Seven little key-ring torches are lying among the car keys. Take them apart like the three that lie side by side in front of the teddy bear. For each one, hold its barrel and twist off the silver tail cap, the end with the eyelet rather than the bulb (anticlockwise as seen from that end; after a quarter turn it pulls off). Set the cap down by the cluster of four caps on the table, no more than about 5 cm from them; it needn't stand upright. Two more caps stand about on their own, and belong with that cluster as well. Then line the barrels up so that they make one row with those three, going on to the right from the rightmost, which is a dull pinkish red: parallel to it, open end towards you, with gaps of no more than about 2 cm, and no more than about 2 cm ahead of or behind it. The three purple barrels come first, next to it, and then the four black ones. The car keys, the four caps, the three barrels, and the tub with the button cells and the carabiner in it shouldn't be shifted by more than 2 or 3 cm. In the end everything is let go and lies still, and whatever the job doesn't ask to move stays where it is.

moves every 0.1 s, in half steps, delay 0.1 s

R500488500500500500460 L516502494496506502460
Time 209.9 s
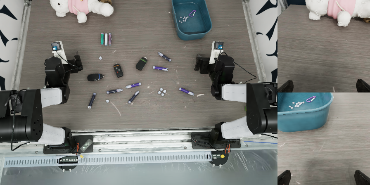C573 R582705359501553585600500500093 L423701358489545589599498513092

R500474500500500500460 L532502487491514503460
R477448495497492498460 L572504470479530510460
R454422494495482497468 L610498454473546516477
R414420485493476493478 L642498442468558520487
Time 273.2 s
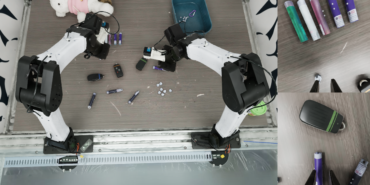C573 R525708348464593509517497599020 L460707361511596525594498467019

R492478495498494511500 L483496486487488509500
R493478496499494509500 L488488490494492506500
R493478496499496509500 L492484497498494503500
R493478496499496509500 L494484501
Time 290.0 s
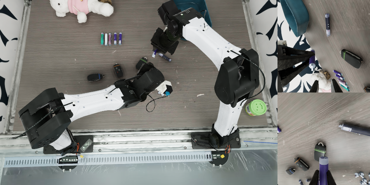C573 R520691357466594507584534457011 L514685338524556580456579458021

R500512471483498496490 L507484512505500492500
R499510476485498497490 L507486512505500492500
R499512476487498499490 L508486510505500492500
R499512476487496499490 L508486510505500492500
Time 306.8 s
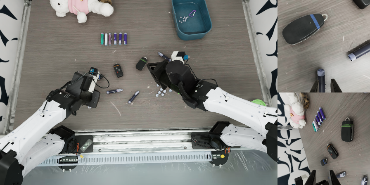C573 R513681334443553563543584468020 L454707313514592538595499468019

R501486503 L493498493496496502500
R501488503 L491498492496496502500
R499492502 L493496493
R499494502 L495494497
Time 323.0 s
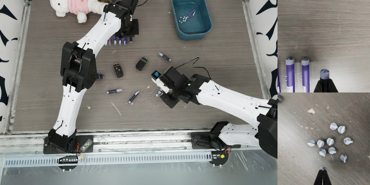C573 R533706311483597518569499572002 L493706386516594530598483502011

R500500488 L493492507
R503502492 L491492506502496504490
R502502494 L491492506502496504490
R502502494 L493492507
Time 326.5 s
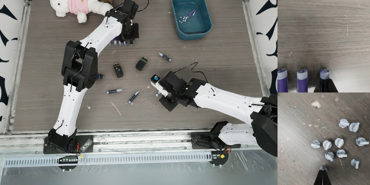C573 R532711309481597516569501572002 L494713387516593532598482501011

R500508500 L492512502500496504490
R500508500 L493512500
R500506500 L492512502
R500506500 L492512502500496504490
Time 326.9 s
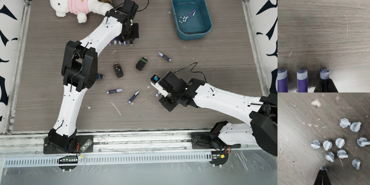C573 R532712309481597516569501572002 L494713387516593532598482501011

R500506500 L492512502500496504490
R500504500 L492512502500496504490
R501504498 L489512502500496504490
R501504498 L489512502500494504490
R501504498 L492512502
R501504498 L492512502
R501504498 L492512502
L490512501
L490512501
L492512502
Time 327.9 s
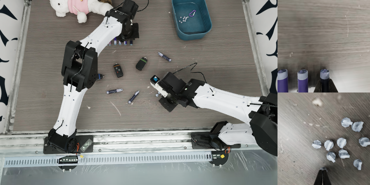C573 R532712309481597516569502572002 L494713387516593532598483502011

L493512500
L493512500
L493512500
R498494503502500501518 L494504501499498502514
R497488505505500503518 L493494503502498501510
R491464511511500512513 L497464505507498497507
R485440516519500519500 L500434507510498495500
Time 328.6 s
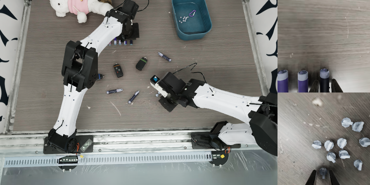C573 R532712309481597516569502572019 L493713387515593533599483502021

R480420520523500527500 L502406508515498491500
R481416519523500527500 L502378511521500490500
R487434513518500521500 L505370510522500488500
R491450511515500514500 L505374510522500488500
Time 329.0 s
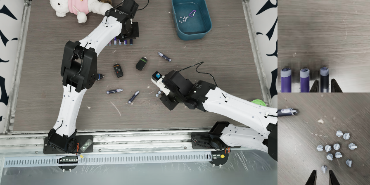C573 R529702311469592526569502573019 L493710388515592535598483502020

R495458508509496508500 L499388502520500491500
R494458506505492503500 L493400496520500494500
R460454510504468498500 L458408466527498498500
R423448517504446498500 L426408445536498499500
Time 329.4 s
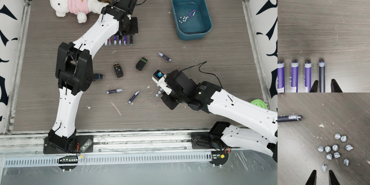C573 R528698311467590528567502574019 L492702387516590540598482502020

R380464520503434495500 L399410428542498501500
R358482513500428496500 L389402440550498499500
R349496510500430496500 L382412448553498499500
R349500512500434500500 L381428445549498501500
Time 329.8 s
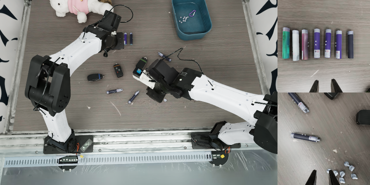C573 R510695315464592518544500590019 L474699368510588547599487502020

R351506514502436501500 L381438440546500503500
R352514512501436503500 L384442437543500506500
R367524507501434503500 L383444434542500508500
R384530504500430504500 L383448430541502510500
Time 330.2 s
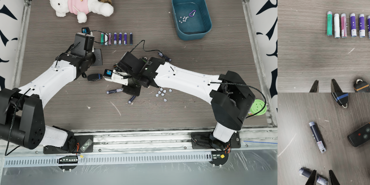C573 R485699319462592507515499599019 L452698352505581558600491504020

R427528496500438504500 L388452433537502512500
R458522492498446506500 L397456434535506513500
R485506486498462503500 L431458456528508511500
R489494491497476505500 L459462471525512509500
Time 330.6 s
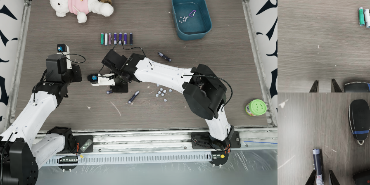C573 R473706320461592496489499599019 L430696338495573568600498509020

R491486496497486505500 L492466495518514505500
R492488497497490505500 L503472502513512501500
R494490498498492503500 L509472508513510499500
R496490500498494503500 L510472511513508499500
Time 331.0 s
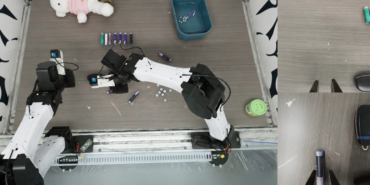C573 R473706319461592494483499599019 L426695335494571571600501507020

R496492500498494503500 L508472510513508499500
R496492500496496502500 L508472510514506497500
R496492500496496502500 L508472510512506496500
R496492500496496502500 L508472510512504496500
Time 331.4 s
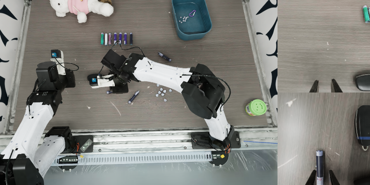C573 R473706319461592494482499598019 L427695335495571571600502506020

R494490501498496503500 L507470512514504497500
R494490501498496503500 L505470510514504497500
R494492501 L505470510514504497500
R497494501 L507470512514504497500
R497494501 L505470510514504497500
R497494501 L505470510514504497500
R497494501 L507470512514504497500
R497494501 L507470512514504497500
R497494501 L505470510514504497500
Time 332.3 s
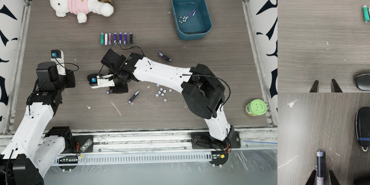C573 R472705319460592493481499598019 L427695334495571571600502505020

L505470510514504497500
L505470510514504497500
L505470510514504497500
L505470510514504497500
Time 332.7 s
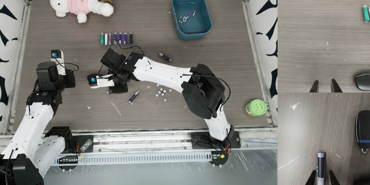C573 R472704318460591492480499598019 L427695335495571571600502505020

L505474510511504498500
L505482508508504498500
L504490505
L502492504
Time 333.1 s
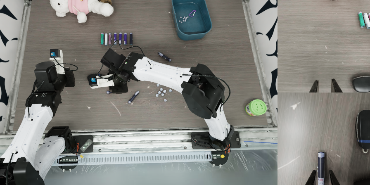C573 R472705318460591492480500598019 L427693335497568574600500504020

L502492504
L501492503
R497506501500500500521 L501492503
R496512500498500499521 L501494503
